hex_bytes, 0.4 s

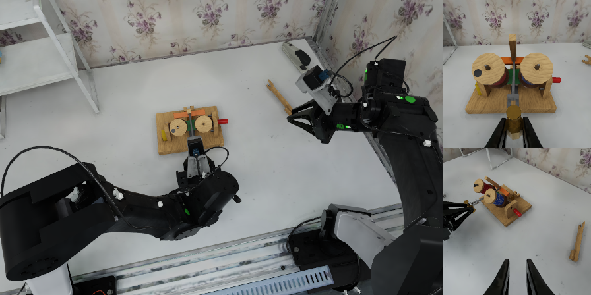R 168 503 406, -71 53 46, 55 1 84, 20. L -63 617 374, -16 22 96, 99 1 16, 18. Camera 712, 0 84 54, 100 0 0

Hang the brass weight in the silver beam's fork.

800800800800800800CCE7FF7FF804800800800FFF
